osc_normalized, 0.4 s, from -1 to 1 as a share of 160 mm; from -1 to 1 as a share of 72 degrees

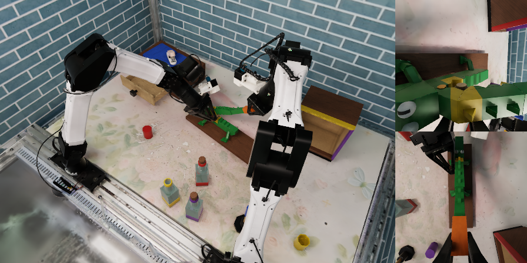R 397 -111 204, 6 40 -92, 99 -15 0, 18. L 394 27 81, 18 -71 -68, -12 -70 70, 19. Camera -164 -296 817, 51 35 -78, 57 -82 0

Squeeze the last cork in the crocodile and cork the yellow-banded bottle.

[-0.042, -0.147, -0.328, -0.110, 0.029, -0.001, 0.91, -0.002, 0.002, -0.004, 0.000, 0.000, -0.001, 0.86]
